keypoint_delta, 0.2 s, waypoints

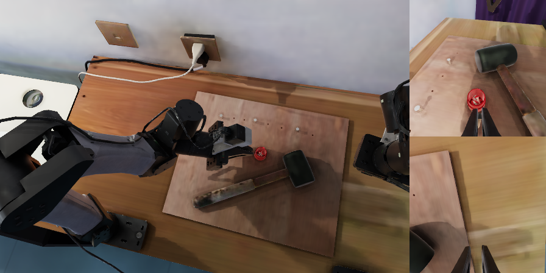R 279 614 139, 7 98 16, 92 -1 -39, 15. L 29 653 184, 90 43 -5, -5 -2 -100, 6. Camera 709, -10 94 32, 99 11 0

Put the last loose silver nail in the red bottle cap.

R500500500504500498496500502 L500489501506488506506487493
